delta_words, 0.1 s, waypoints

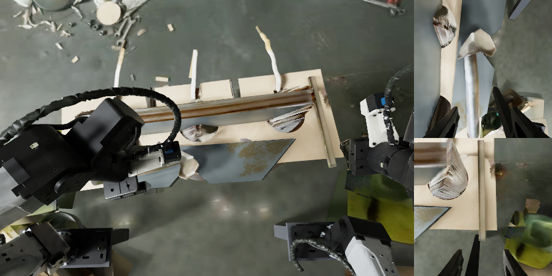R 318 593 142, -5 89 45, 99 0 11, 47. L -124 580 87, 30 95 6, 22 -1 -98, 62. Camera 725, 1 97 26, 100 -1 0

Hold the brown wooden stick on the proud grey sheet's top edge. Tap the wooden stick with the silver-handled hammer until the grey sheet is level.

R left 1 up 1 tipaway 0 open 1 L left 5 down 5 near 6 tipnear 1 tipleft 1 open 1
